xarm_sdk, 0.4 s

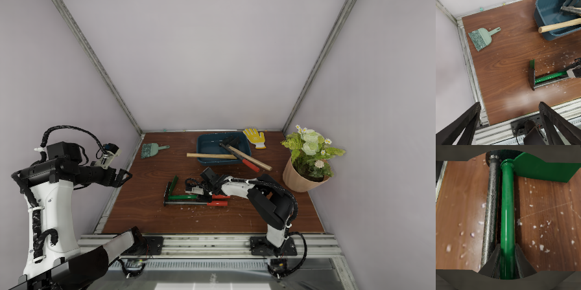R 220 56 27, -3 62 -78, 100 0 -4, 22. L 230 355 278, 50 -15 -85, -28 -96 0, 94. Camera -52 -63 798, 64 1 -77, 0 -100 -1
right.set_servo_cartesian([220.4, 55.7, 27.2, -177.2, -38.4, 88.4])
right.set_gripper_position(200)
left.set_servo_cartesian([230.5, 355.3, 278.3, -179.9, -31.7, -16.5])
left.set_gripper_position(850)

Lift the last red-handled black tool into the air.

right.set_servo_cartesian([223.1, 58.9, 107.9, -178.9, -40.4, 89.7])
right.set_gripper_position(0)
left.set_servo_cartesian([230.4, 355.3, 278.2, -179.9, -31.6, -16.6])
